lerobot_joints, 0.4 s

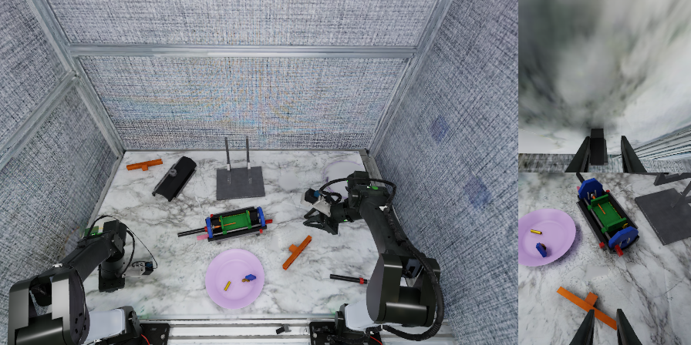R joints -6 85 65 -62 -48 -78, 288 -210 170, 19 73 -66, 97 -25 0, 22. L joints 14 77 34 -52 -23 84, 141 408 23, -16 36 -92, -94 -34 3, 27. Camera -126 -51 887, 65 -1 -76, -1 -100 1
{"right_j1.pos": -5.9, "right_j2.pos": 84.9, "right_j3.pos": 65.5, "right_j4.pos": -61.7, "right_j5.pos": -48.4, "right_j6.pos": -77.7, "right_grip.pos": 24, "left_j1.pos": 14.3, "left_j2.pos": 76.6, "left_j3.pos": 34.0, "left_j4.pos": -52.0, "left_j5.pos": -23.0, "left_j6.pos": 84.1, "left_grip.pos": 29}

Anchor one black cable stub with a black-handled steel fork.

{"right_j1.pos": -5.9, "right_j2.pos": 84.9, "right_j3.pos": 65.5, "right_j4.pos": -61.7, "right_j5.pos": -48.4, "right_j6.pos": -77.7, "right_grip.pos": 23, "left_j1.pos": 14.0, "left_j2.pos": 77.9, "left_j3.pos": 33.3, "left_j4.pos": -48.4, "left_j5.pos": -23.1, "left_j6.pos": 83.8, "left_grip.pos": 29}
